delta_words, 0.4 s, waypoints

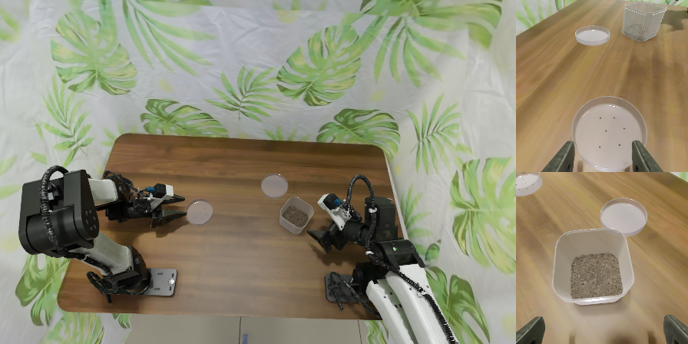R 199 742 284, -61 61 51, 65 2 76, 94. L -210 772 336, 90 36 23, 25 -2 -97, 45. Camera 835, 2 86 51, 100 -3 0

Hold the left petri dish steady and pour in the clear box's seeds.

R left 8 down 2 near 1 tipaway 3 ccw 5 tipleft 2 L right 5 up 8 near 1 tipaway 2 cw 3 tipright 5 close 1
